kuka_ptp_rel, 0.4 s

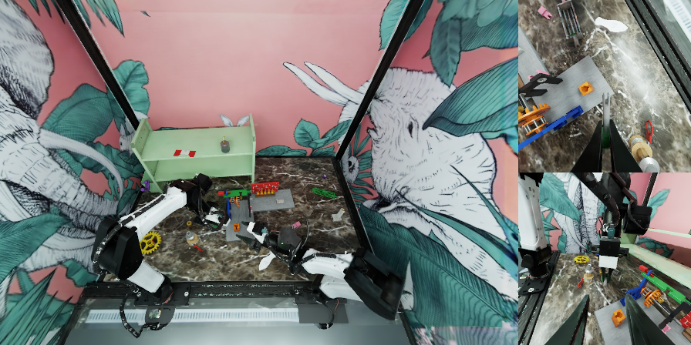R joints 50 71 15 56 -18 -8, 185 2 188, 37 93 -3, 92 -36 14, 45. L joints -25 93 72 -66 27 92, 236 110 127, -15 -44 -88, -89 44 -7, 7. Camera -106 -46 891, 63 -2 -77, -1 -100 2

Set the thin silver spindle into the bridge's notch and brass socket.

R: PTP_REL {A1 0.14, A2 -0.16, A3 0.04, A4 -0.32, A5 0.06, A6 -0.11}
R: GRIP(45.5)
L: PTP_REL {A1 1.85, A2 -1.81, A3 -1.63, A4 2.47, A5 12.51, A6 -0.68}
L: GRIP(0.0)
